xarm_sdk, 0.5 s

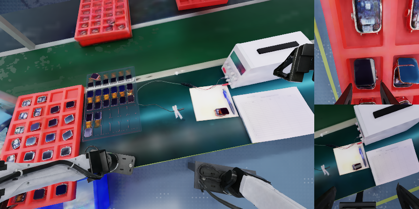R 272 -277 297, 47 -1 -88, -1 -100 1, 92. L -170 538 34, -3 15 -99, 97 24 1, 41. Camera 57 3 547, 37 12 -92, 15 -99 -7
right.set_servo_cartesian([272.0, -276.6, 297.0, 179.6, -27.8, -0.5])
right.set_gripper_position(849)
left.set_servo_cartesian([-169.8, 537.6, 34.0, 179.6, -8.9, 103.7])
left.set_gripper_position(375)

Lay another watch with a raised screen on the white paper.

right.set_servo_cartesian([272.1, -276.6, 297.2, 179.6, -27.8, -0.5])
right.set_gripper_position(850)
left.set_servo_cartesian([-169.7, 538.9, 19.8, 179.7, -8.9, 103.5])
left.set_gripper_position(370)
